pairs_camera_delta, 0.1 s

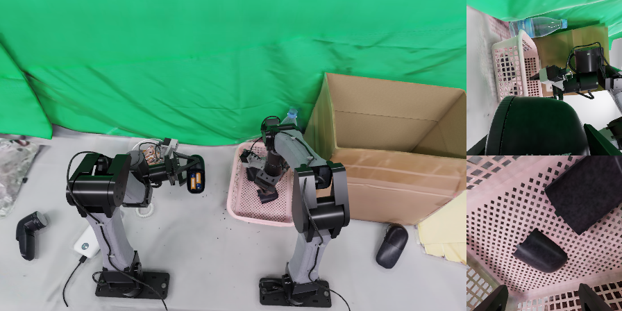R 122 95 909, -2 61 79, 55 -66 52, 71. L -121 34 874, 97 -18 17, 8 -45 -89, 76. Camera 877, 2 -55 -84

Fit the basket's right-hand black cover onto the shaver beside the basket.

R: position x=-5 y=+3 z=-2 rotation rx=-0.3 ry=-13.7 rz=-8.3 grip=+1 | L: position x=+0 y=+0 z=+0 rotation rx=-0.1 ry=+0.0 rz=+0.0 grip=-41
